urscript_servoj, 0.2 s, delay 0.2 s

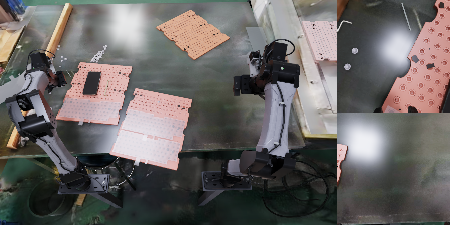R joints -14 76 99 -85 -5 -12, 273 -358 307, 47 -1 -88, -1 -100 0, 92. L joints 20 111 87 -32 1 -2, 469 484 117, 53 19 -83, 36 -93 1, 25. Camera -194 -45 932, 51 -2 -86, -2 -100 1
servoj([-0.2358, 1.3332, 1.7238, -1.4756, -0.0862, -0.2021]) # right
rq_move(0) # right
servoj([0.3547, 1.9298, 1.5230, -0.5535, 0.0144, -0.0282]) # left
rq_move(185) # left

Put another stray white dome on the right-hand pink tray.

servoj([0.4528, 2.0471, 1.6530, -0.6067, -0.0119, -0.0416]) # left
rq_move(186) # left
